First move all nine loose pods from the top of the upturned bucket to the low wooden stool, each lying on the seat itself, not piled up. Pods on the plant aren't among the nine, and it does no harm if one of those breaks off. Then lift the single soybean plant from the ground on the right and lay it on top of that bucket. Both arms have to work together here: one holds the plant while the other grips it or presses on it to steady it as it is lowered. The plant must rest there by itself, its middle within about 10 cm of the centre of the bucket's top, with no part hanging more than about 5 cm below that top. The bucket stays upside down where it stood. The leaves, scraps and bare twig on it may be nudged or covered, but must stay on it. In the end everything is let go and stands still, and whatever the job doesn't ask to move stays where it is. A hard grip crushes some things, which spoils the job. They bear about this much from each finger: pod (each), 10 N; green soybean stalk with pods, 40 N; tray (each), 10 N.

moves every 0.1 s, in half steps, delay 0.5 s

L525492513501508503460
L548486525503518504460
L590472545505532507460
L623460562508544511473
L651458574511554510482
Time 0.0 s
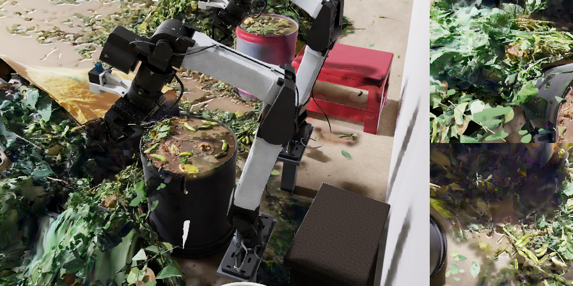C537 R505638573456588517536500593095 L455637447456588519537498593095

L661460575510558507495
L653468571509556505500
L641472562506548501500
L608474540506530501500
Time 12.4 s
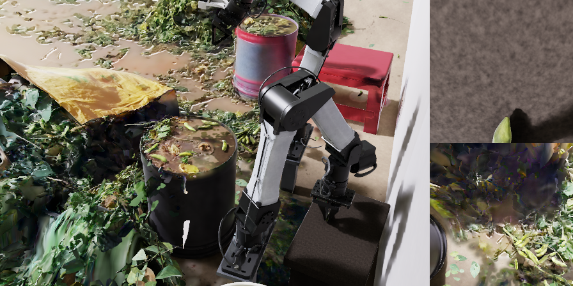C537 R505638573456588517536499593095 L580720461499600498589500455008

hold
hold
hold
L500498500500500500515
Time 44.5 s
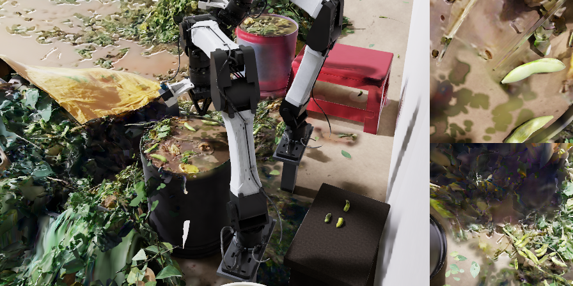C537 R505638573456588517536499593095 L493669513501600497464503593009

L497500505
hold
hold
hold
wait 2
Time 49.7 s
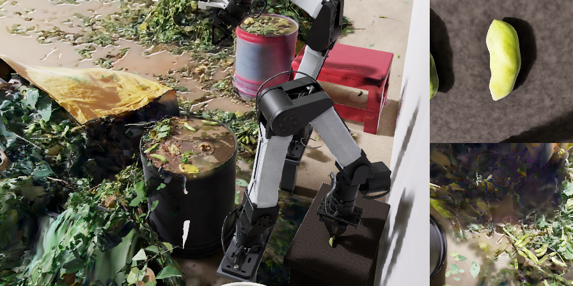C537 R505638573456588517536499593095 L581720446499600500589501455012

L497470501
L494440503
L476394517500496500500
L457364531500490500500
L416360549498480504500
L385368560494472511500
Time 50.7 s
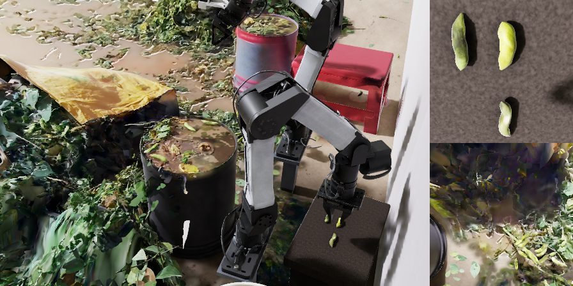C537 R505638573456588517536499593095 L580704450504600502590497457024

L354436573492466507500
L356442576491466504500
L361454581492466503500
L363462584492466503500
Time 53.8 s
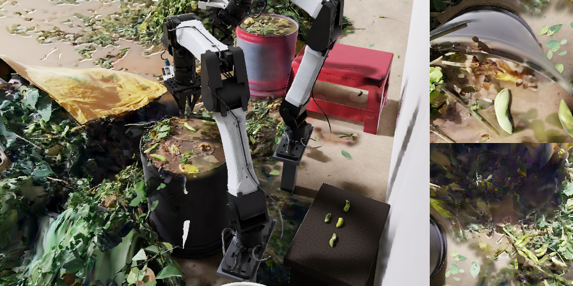C537 R505638573456588517536499593095 L483670516500600500584500554024

L499506502507500504500
L500500500507500504500
L502500501505500503500
hold
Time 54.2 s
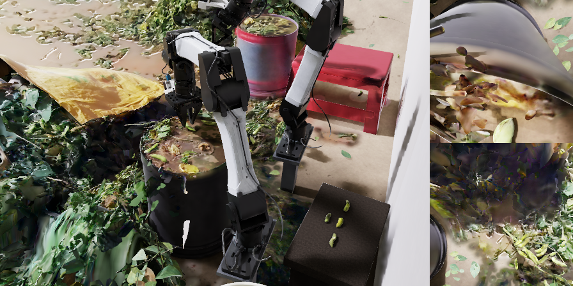C537 R505638573456588517536499593095 L483681515502600495584501554024

hold
hold
L502498501505500503486
L502498501504500502486
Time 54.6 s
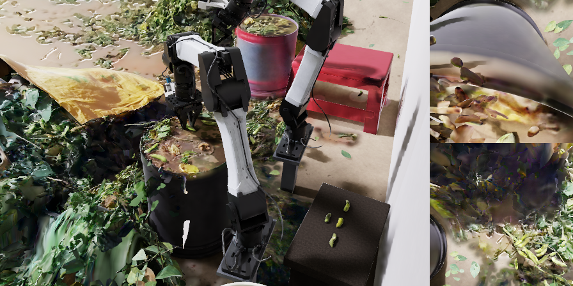C537 R505638573456588517536499593095 L483682515502600496584501554024

L500498500502500501492
L502498501
hold
hold
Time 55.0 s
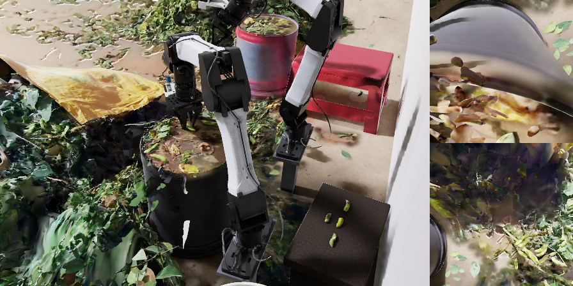C537 R505638573456588517536499593095 L483682515501600497584500554021

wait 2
L500484500
L500470500
L500448500
L500426500
L502430496
L506450489493500496500
L508482484489500494500
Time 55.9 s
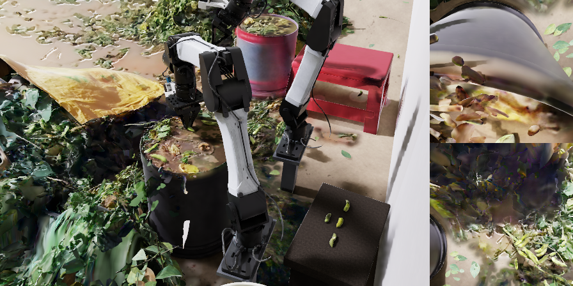C537 R505638573456588517536499593095 L483682515501600498584500554011

L508502484488500494500
L506510489489500494500
L504510493491500495500
L502508496491500495500
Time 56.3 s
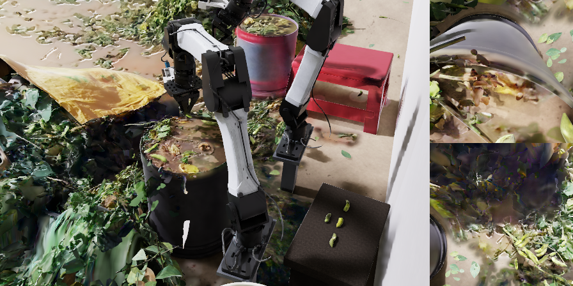C537 R505638573456588517536499593095 L482670517498600504584500554011

L502508496493500496500
L501506498495500497500
hold
hold
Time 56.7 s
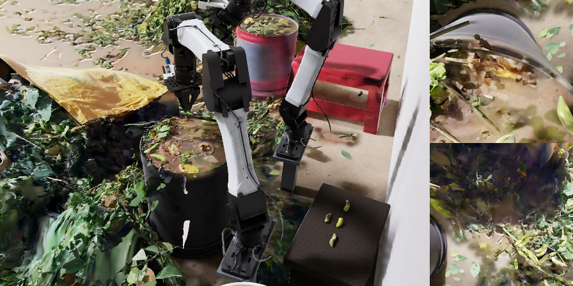C537 R505638573456588517536499593095 L483668516499600502584500554011

hold
hold
hold
hold
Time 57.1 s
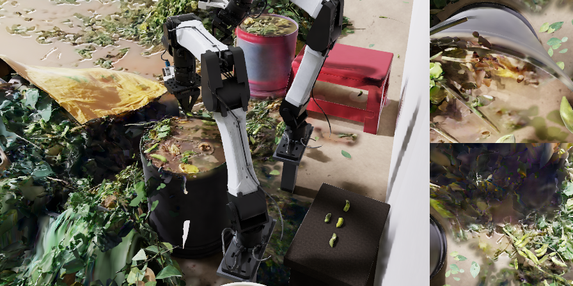C537 R505638573456588517536499593095 L483669515500600499584500554011

L527500492500504500500
L555500481500508500500
L604500462500518500500
L640488451505526503500
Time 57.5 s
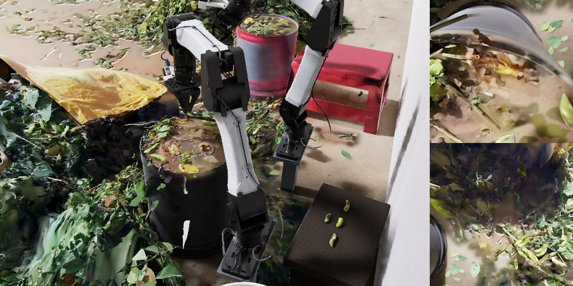C537 R505638573456588517536499593095 L483669515500600498584500554011

L661484446512534504500
L663490447514536503500
L662508449512540502500
L661522451511542501500
L661532451509544500500
L658538452510544498500
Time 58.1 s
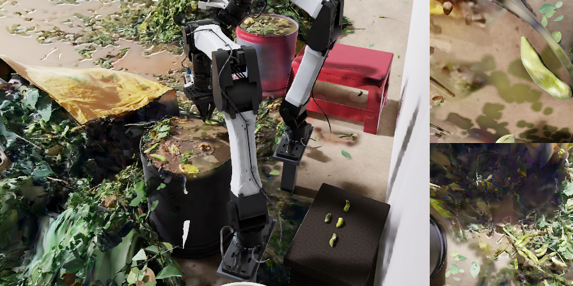C537 R505638573456588517536499593095 L500671508502600493591501542011

L657546454510542498500
L656554455511542497500
L655568459510540494500
L651580461510538494500
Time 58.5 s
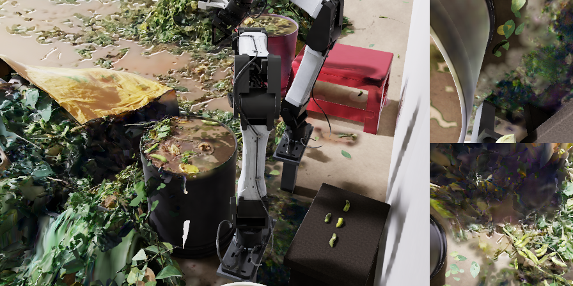C537 R505638573456588517536499593095 L528673498499600494599501515011

L644604467507534495500
L640620469505532494500
L619632479505526494500
L603638488507520490500
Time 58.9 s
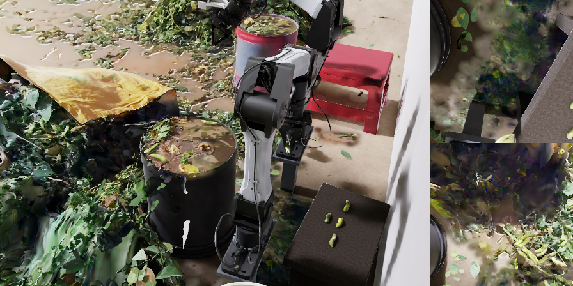C537 R505638573456588517536499593095 L555680488497600495599502484011

L572620497507510490500
L550600504508502489500
L534568509508498489500
L523550508507498490500
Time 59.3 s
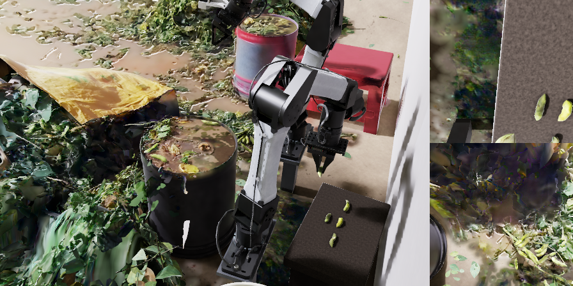C537 R505638573456588517536499593095 L577696480495600496592503460011

L516530504506498492500
L507518499503498495500
L505512496
L501510494
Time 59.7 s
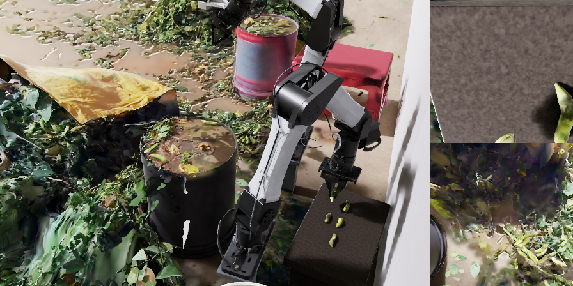C537 R505638573456588517536499593095 L586715478495600496588503453011

L497510492
L497508492
L497508494
L500504496
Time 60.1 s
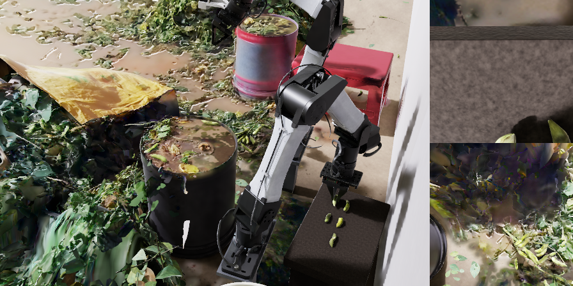C537 R505638573456588517536499593095 L589719480498600499589501454011

hold
hold
hold
hold
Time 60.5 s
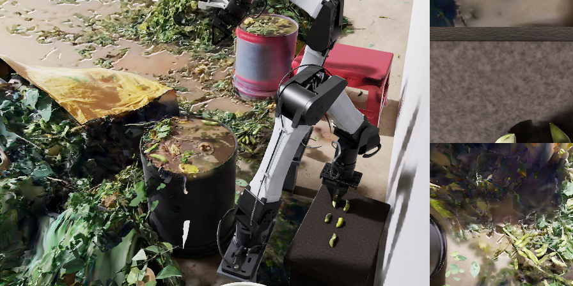C537 R505638573456588517536499593095 L589720479498600499589501454011

L498500499500500500515
L498500499500500500515
L498500499500500500508
hold
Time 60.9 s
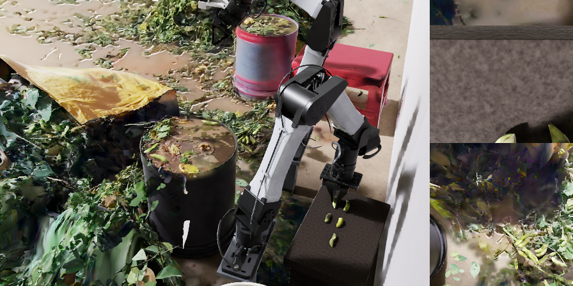C537 R505638573456588517536499593095 L589720479499600499589501455011

hold
hold
L497466501
L493436501
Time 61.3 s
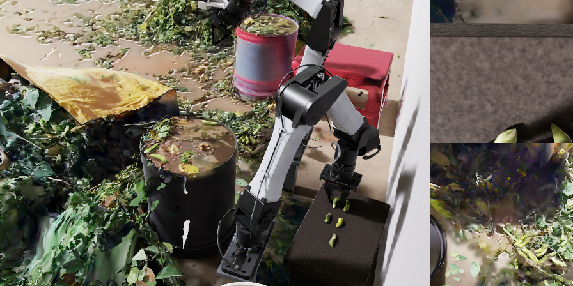C537 R505638573456588517536499593095 L589721479498600499589501455025

L470388502501492498500
L451346508504486497500
L415332507504470497500
L380342505499458502500
L347370495495446506500
L333388487492440507500
L326402484492434507500
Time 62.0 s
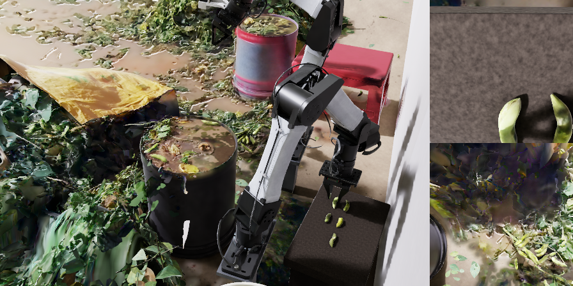C537 R505638573456588517536499593095 L587713478498600499589501455025

L321414479493430505500
L319430475491428504500
L320438474491426504500
L323446475492430503500
